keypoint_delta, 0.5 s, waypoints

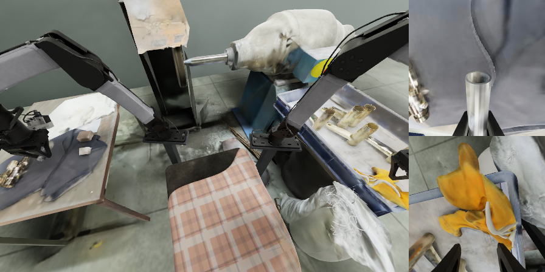R 554 430 173, 10 99 -8, -99 10 -3, 46. L -576 406 264, -11 99 -7, 97 12 20, 20. Camera 559, -4 78 62, 100 5 0

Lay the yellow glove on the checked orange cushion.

R500500501494501502503500502 L500510497494499505532506512
